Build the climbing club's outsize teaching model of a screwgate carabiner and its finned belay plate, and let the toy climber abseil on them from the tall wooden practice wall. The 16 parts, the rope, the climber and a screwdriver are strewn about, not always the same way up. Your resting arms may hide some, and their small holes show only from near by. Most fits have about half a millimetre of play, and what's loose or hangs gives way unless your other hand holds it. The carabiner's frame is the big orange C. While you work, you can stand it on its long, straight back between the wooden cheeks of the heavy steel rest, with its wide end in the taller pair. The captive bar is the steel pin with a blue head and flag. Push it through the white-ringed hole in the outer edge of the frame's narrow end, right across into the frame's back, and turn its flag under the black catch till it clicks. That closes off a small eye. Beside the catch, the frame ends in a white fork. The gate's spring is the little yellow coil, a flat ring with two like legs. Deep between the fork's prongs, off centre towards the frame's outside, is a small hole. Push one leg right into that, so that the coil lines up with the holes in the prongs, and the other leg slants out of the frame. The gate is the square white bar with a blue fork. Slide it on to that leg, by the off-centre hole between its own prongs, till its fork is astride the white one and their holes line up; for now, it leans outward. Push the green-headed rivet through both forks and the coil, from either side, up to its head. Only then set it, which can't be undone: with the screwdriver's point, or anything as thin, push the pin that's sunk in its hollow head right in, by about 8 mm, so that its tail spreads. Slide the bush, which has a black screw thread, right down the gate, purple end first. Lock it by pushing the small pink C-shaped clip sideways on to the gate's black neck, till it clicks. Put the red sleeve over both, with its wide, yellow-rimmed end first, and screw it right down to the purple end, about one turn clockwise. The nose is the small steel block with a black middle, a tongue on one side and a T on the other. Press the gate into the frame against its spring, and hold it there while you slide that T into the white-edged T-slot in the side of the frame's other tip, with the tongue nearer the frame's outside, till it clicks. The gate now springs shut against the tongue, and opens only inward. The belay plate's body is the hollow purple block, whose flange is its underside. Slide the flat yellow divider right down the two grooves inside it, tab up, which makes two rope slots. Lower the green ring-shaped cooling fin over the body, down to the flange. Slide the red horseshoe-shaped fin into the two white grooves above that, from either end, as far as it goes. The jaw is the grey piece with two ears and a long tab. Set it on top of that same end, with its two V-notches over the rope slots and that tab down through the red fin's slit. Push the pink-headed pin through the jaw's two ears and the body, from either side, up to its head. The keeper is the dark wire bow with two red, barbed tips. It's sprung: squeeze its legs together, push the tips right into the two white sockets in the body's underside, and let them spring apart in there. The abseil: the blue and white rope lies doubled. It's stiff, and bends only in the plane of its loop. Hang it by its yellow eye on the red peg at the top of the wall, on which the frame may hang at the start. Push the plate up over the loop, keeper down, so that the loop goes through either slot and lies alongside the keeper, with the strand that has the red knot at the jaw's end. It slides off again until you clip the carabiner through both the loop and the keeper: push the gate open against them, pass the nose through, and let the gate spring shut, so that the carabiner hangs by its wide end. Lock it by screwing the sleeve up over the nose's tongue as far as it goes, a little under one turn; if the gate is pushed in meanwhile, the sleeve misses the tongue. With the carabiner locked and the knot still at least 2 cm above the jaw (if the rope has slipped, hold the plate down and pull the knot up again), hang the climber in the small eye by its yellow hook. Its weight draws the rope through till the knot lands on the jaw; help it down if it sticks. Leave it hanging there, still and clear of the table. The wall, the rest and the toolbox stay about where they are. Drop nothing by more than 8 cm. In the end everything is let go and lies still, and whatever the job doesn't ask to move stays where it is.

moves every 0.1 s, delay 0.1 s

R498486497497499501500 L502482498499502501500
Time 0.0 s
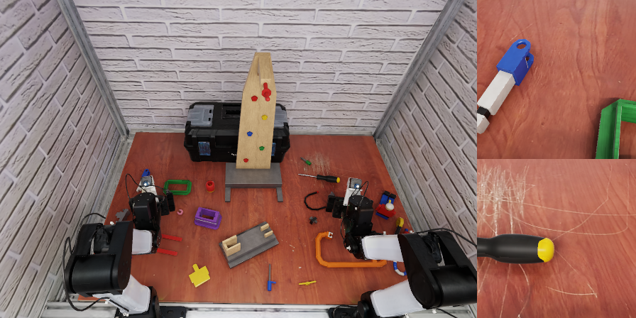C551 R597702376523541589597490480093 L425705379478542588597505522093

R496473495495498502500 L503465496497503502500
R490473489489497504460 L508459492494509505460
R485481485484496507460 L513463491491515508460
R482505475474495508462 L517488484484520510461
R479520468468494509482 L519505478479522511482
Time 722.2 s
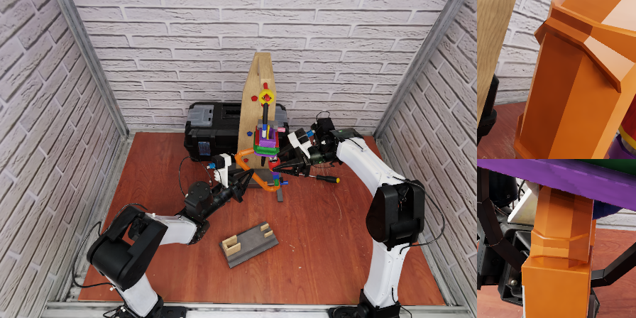C551 R525656374402513483483502599040 L511664376574488566558461428016

R499500500500500499515
R497497497
R497496496
R498496497
R497496497503507501500
R496496497504514501500
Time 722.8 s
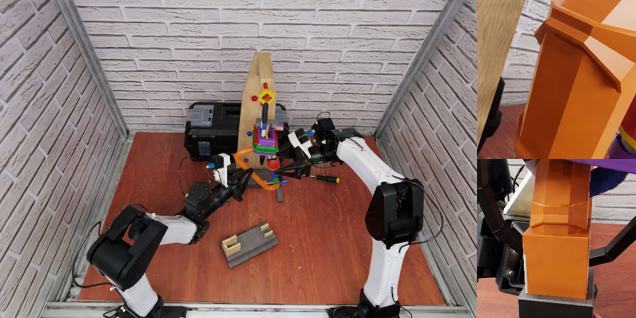C551 R526658375402514485485504599060 L510664376573488568559460430016

R495491499507521501500
R493477510514525502500
R494477513515529503500
R496478514514531504500
R497476515514532505500
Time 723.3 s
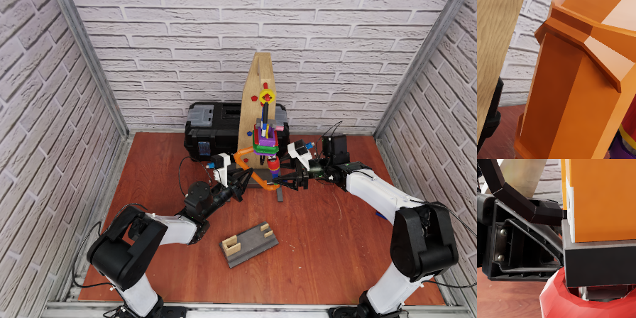C551 R526662371402518507507503600060 L510664376573488567559461429016

R498475516513531505500
R500477515513530505500
R502477513513530504500 L499502501
R504479513513531504500
R505481512513531504500
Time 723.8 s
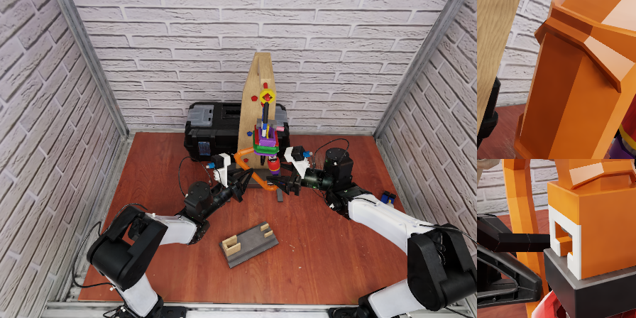C551 R524660373410516540540495592060 L510664376573488567558461429016

R506481511512531504500
R508481511512531504500
R509480510512531504500
R510480509512531504500
R511480508513532505500
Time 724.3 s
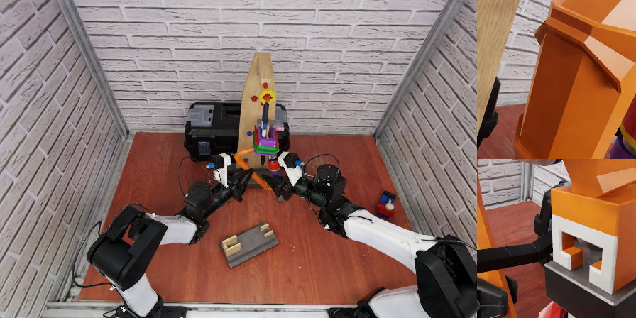C551 R523661374428514568566486573060 L510664376573488567558461429016

R512480507513532505500
R513479506513532506500
R513479506512531506500
R513482506512531505500
R513486506511531505500
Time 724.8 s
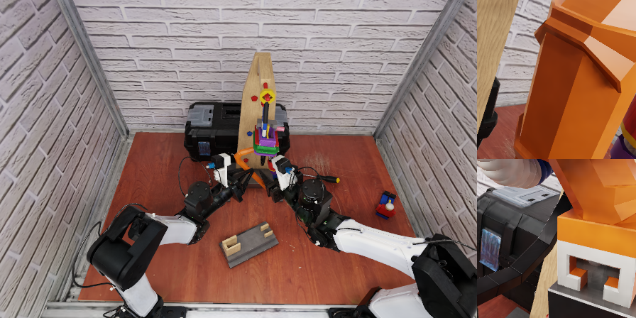C551 R524659375454507589587480546060 L510664376574488567558461429016

R512486504511531505500
R512484504511531505500
R512482503511531505500
R512481502511531505500
R512481500511531506500
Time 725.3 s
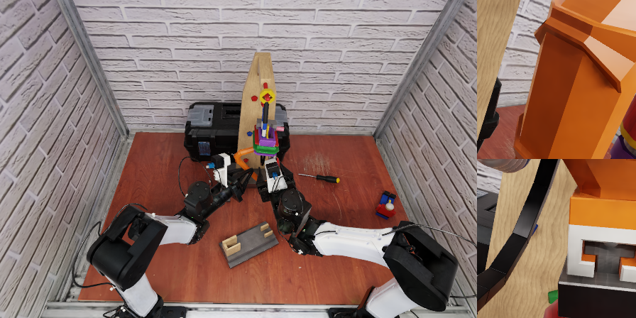C551 R524660376486499599596476513060 L510664376573488567559461429016

R511481499511530506500
R511482497509522506500
R511483496507515506500
R511484495506508507495 L501501499
R507486497505505506495 L501501499
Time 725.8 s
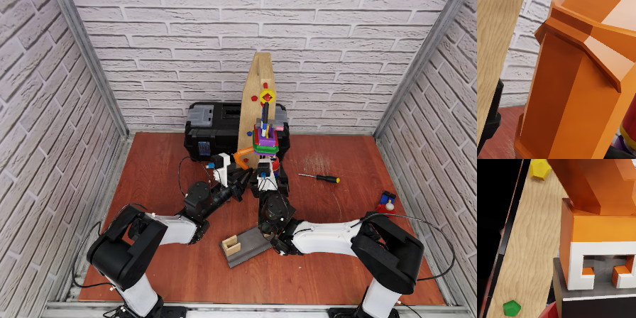C551 R526658377512491599596475486059 L510664376573488567559461429016

R504490498504503505494 L501501499
R502491498503502505494 L501501499
R501493498503501504494
R500496499502501503494
R499499499501500501494
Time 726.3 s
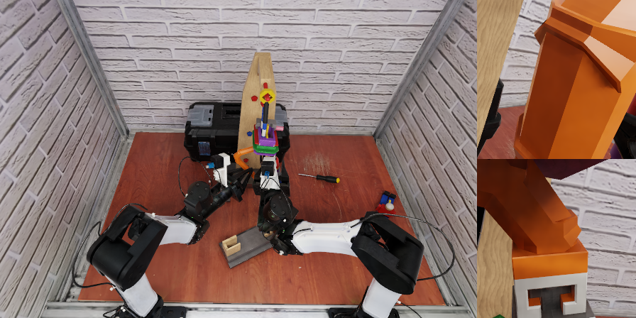C551 R527655376516489598596480482048 L510664376573488567559461429016

R499501500500500500494
R499501500499499499494
R500501500499500499494
R500501500499500499494
R500501500499500499494
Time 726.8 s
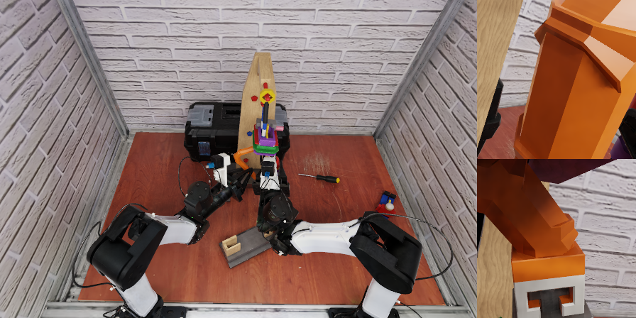C551 R527655376517488598596481481037 L510664376573488567559461429016

R500500501500500499494
R501500501500500500495
R501500501500500500495
R501500501500500500507
hold
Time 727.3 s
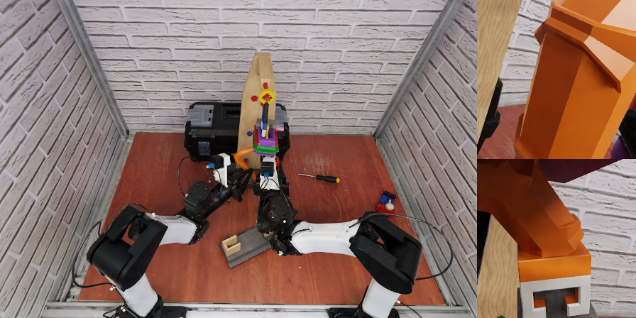C551 R527656376516488598596481481036 L510664376573488567559461429016

hold
hold
R501499501499493500500
R502498501497486500500
R501498500496479500500
R500498499496476501500
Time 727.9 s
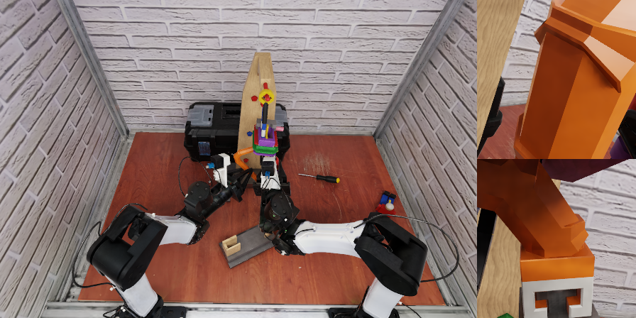C551 R527656376509490599597478489036 L510664376573488568559461429016

R499498499496475502500
R499498499495475502500
R499499498495475502500
R499499497495475502500
R500499497495475502500
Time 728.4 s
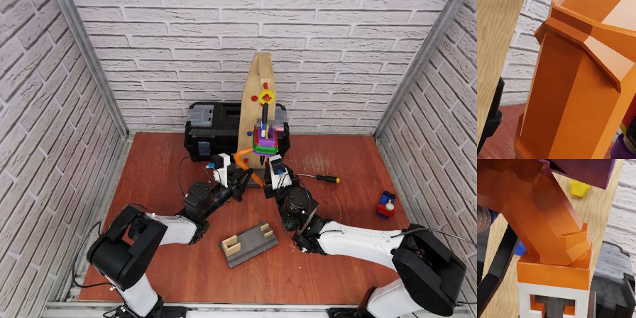C551 R526655377478497597595478521036 L510664376573488568559461429016

R500499496495475502500
R500499496495476502500
R500499495495476502500
R500499495495476501500
R500499494495476501500
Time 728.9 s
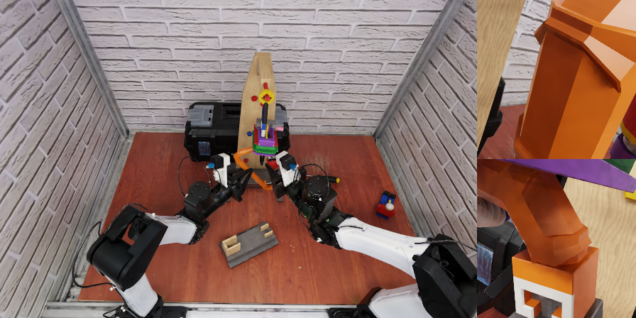C551 R525656376449503586584481551036 L510664376573488568559461430016

R500498495495476501500
R500498495495476500500
R500498495495475500500
R499498496495475500500
R499499497495476500500
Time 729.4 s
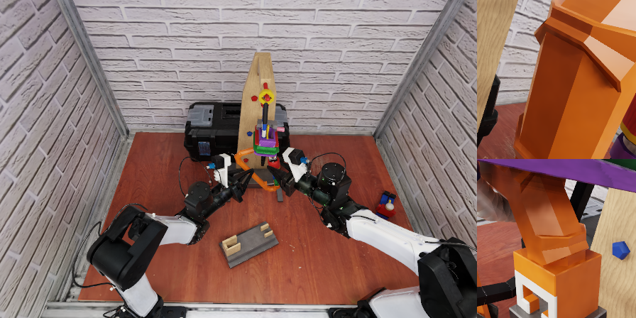C551 R525656375425508565564486575036 L511664376574488567558461429016

R499499497496476500500
R499499496496476500500
R500499496496475500500
R500499496496475499500
R500499495496475499500
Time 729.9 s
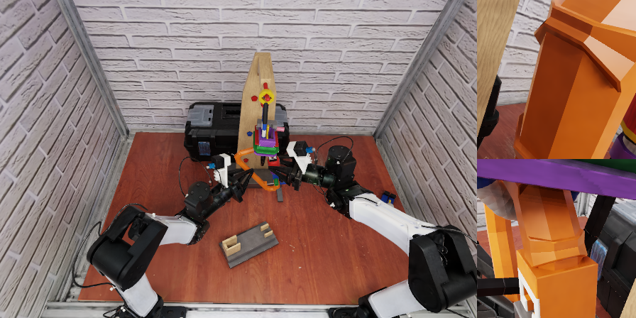C551 R525655375409512539538493592036 L510664376573488567559461429016

R501499495497475500500
R502499494497475500500
R502500494497475500500
R503500493497474500500
R503499492496474501500
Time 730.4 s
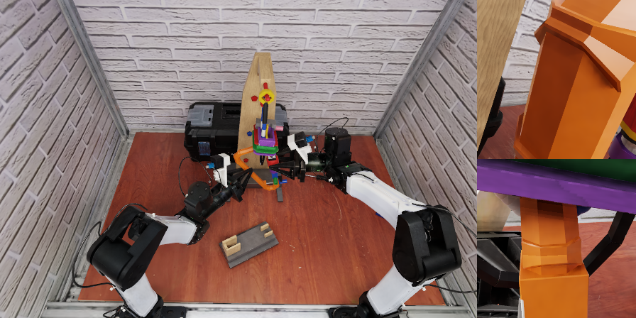C551 R524655376401514509509498600036 L510664376572488568560461430016

R504499490495474501500 L502500498
R507501488496482502500 L504501497
R509502486496489502500 L505501496500503501490
R510501486497494502500 L506501496500503501490
R510501488497498502500 L505501496500503501490
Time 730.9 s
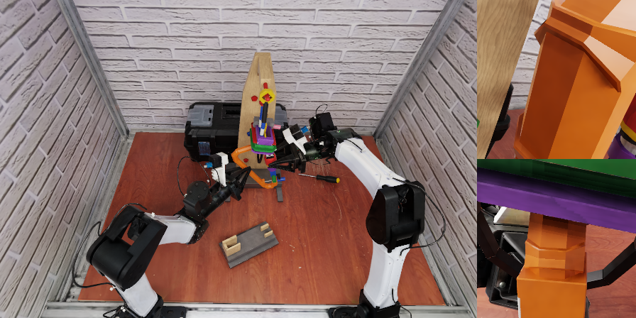C551 R523655376402516485485500599036 L509664377571488569560461431016

R506501493497499502500
R504500496497499503500
R503500497498499503500 L499501502
R503500498498500502500 L498500503
L497500503
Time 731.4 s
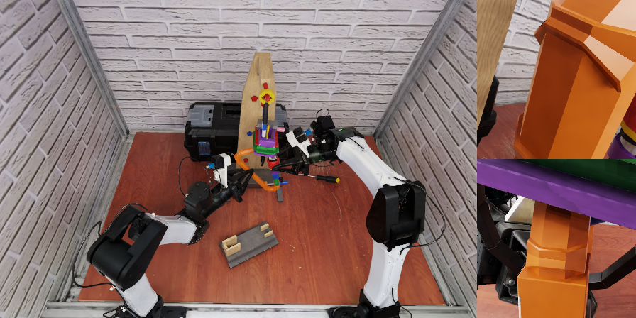C551 R524655374403515484484501599036 L510664376574488566558461428016

L497500503
L498500503
L498500502
L498500502
L498500502
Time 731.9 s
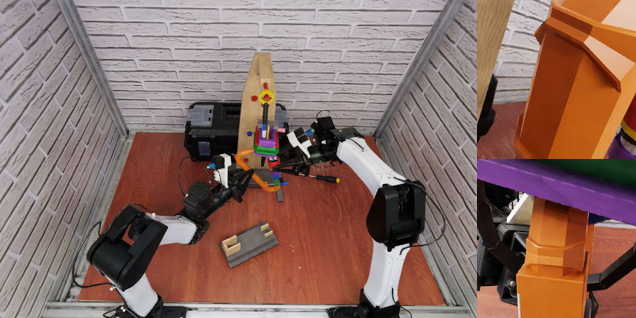C551 R525655374402514484484502599036 L511664375574488566558461428016

L498500502
L499500502
L499500502
hold
hold
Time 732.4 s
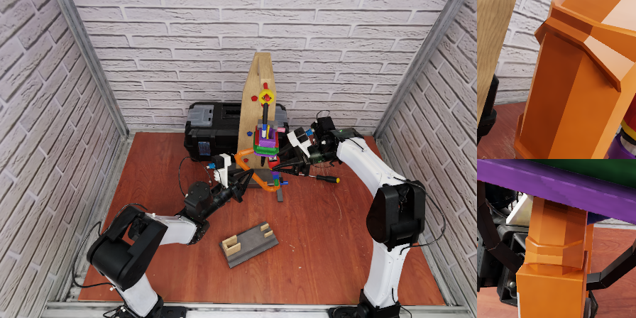C551 R525655374402513484484502599036 L511664376574488566558461428016

R500499500500500500524
R500499500500500500524
R499499499500500500514
R497500497
R497500497 L502499498
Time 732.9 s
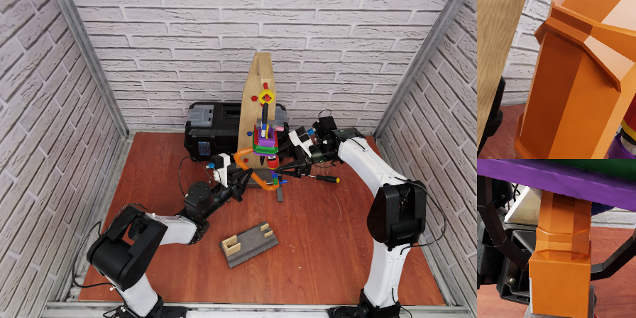C551 R526655375402513485485503599059 L510664376573489568560461430016

R498498498 L502499498
R497498498503506500500 L501499499
R495499497504514500500
R495496500507520500500
R493485513513525500500
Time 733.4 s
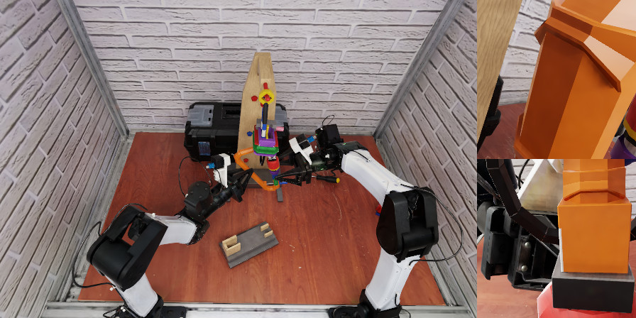C551 R527659371402514490491508599059 L510664376574489567558461429016

R492484517513528502500
R493484518512530502500 L498499502
R495483519511530503500 L498500502
R497482519512530503500 L498500502
R499482518512531503500 L498500502
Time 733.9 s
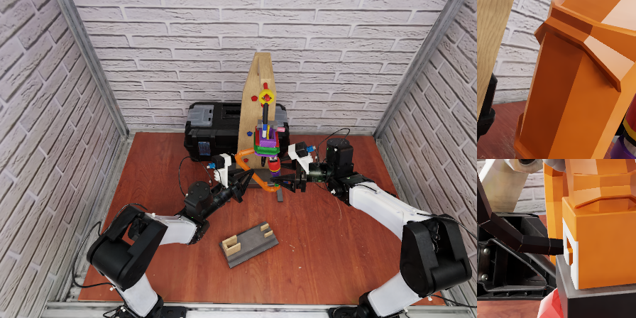C551 R525660371403516519520500598059 L511664375574489566558461428016

R501482517512531503500
R502482517513532503500
R504482516513532503500
R505482516513532503500
R506482515512532503500
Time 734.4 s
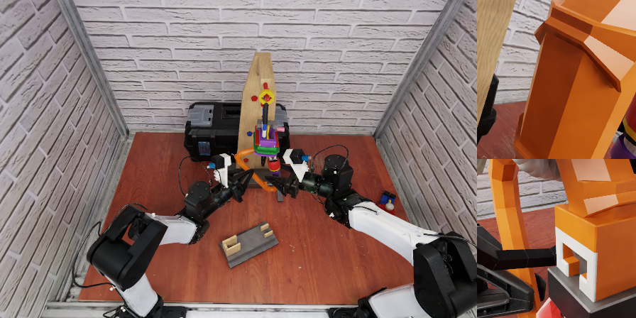C551 R524660372415515551550492586059 L511664376574489566558461428016

R507482514512532503500
R508481513512532503500
R509481511511524504500
R509481510509517504500
R509481508508510504495
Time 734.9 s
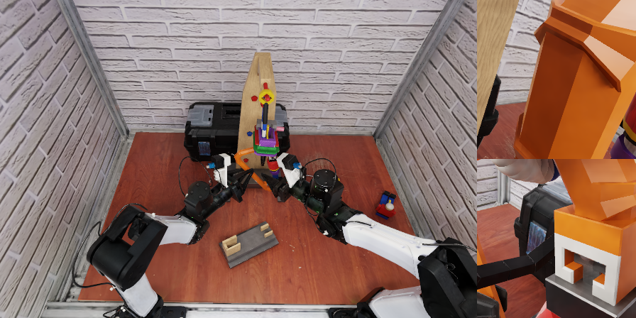C551 R524660374433512574572485568059 L510664376573489567559461429016

R507482506507508504495 L502500498
R506484505506506503494 L504499496
R505486505506506503494 L505499495500503500490
R504487504505504503494 L505500495500503500490
R503491503504503502494 L504500496
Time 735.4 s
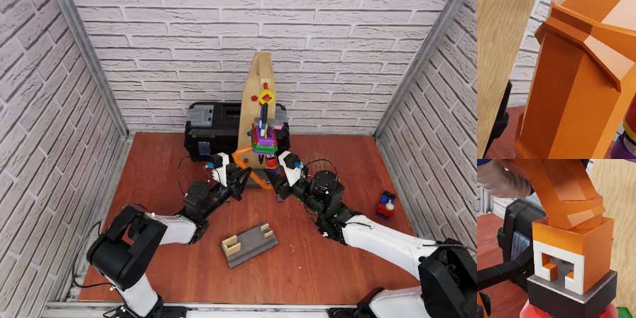C551 R525657375438507578576484563050 L509664377571489569561461431016

R502496501502501501494 L503499497
R501499500500500500494 L503499497
R500501500500500500494 L502500498
R499501500499500499494 L501500498
R499502500499500499494 L501500499
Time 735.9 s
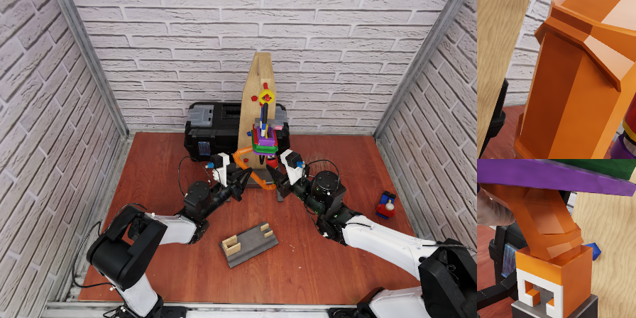C551 R526655376439504579578483561039 L509664377572489568560461430016

R500501501499500499494
R501501501499500500494
R501501501499500499495
R500501501499500499495
R500501501499500500507
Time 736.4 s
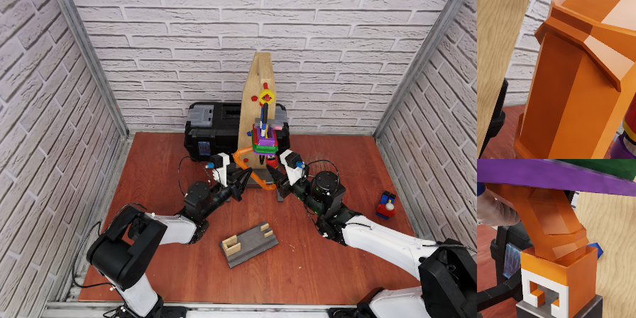C551 R525655375439504579578483561036 L509664377572489568560461430016

hold
hold
hold
R500501500499495499500
R500501501498491499500
R500501500498487499500
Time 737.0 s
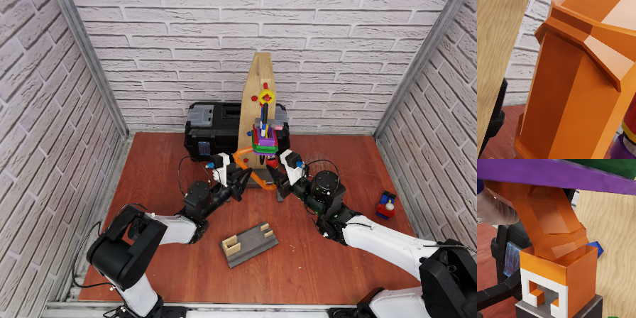C551 R526655375438505578577484562036 L510664377572489568560461430016

R498501498498484499500
R497501498498484499500
R497501498498483499500
R496501499498483499500
R496501499498482499500
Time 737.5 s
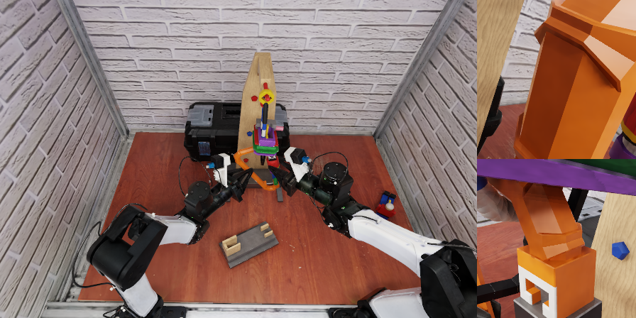C551 R526655375425508566565487575036 L510664376573489568559461430016

R496501499498482499500
R496501498498482499500
R496501498498483499500
R496502497499483500500
R496502497499482500500
